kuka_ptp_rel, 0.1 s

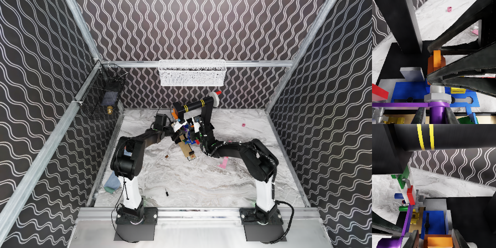R joints 39 117 66 33 12 6, 464 27 142, 86 43 -29, 44 -90 -4, 36. L joints -14 110 67 3 40 34, 447 81 122, 41 -77 -50, -90 -43 -8, 21. Camera -125 62 900, 63 0 -78, 0 -100 0

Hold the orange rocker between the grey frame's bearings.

R: GRIP(35.7)
L: PTP_REL {A1 -0.01, A2 0.05, A3 -0.03, A4 0.32, A5 0.13, A6 -0.27}
L: GRIP(20.4)
